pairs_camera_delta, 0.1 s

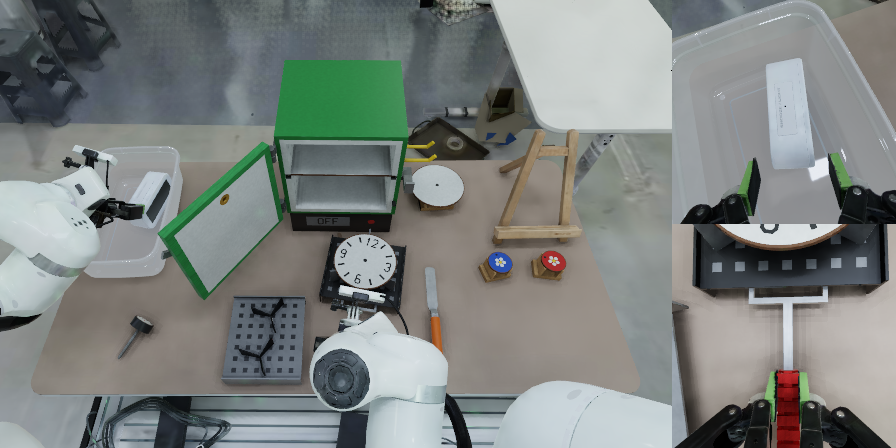R 32 240 845, 8 16 98, 98 15 -11, 21. L -465 -39 952, 13 -7 99, 97 20 -12, 65. Camera 867, -1 -56 -83

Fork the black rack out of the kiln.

R: position x=-1 y=+5 z=+7 rotation rx=-0.1 ry=-0.2 rz=+0.1 grip=-21 | L: position x=+0 y=+0 z=+0 grip=+1
